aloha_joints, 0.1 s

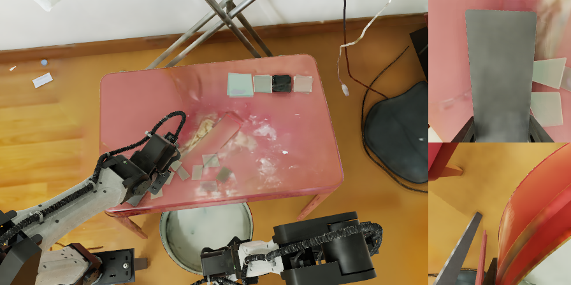R joints 94 112 38 -18 0 -39, -16 -72 -95, 0 -2 -100, 74 68 -2, 4. L joints -44 86 44 -34 -16 -1, 236 147 32, 36 4 -93, -60 -75 -26, 52. Camera 3 -9 856, 33 -3 -94, -11 -99 -1
[-0.770, 1.510, 0.773, -0.589, -0.283, -0.024, 0.55, 1.635, 1.947, 0.661, -0.308, -0.003, -0.678, 0.04]

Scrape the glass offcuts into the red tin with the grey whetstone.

[-0.926, 1.514, 0.755, -0.591, -0.271, -0.025, 0.11, 1.635, 1.947, 0.661, -0.308, -0.003, -0.678, 0.00]
